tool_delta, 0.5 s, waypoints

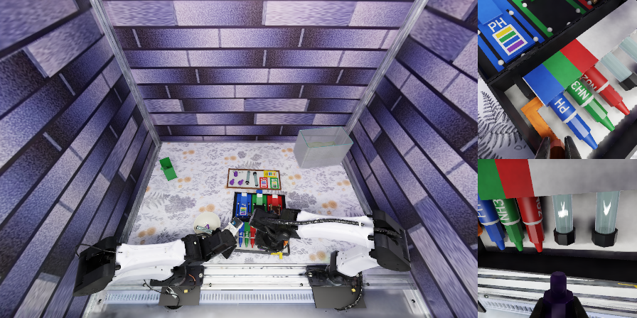R 94 805 228, -24 97 -4, 96 23 -17, 21. L -21 832 273, 49 72 50, 72 0 -70, 14. Camera 886, 0 76 65, 100 0 0

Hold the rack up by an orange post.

R500500500500500500488 L510497496492487492486
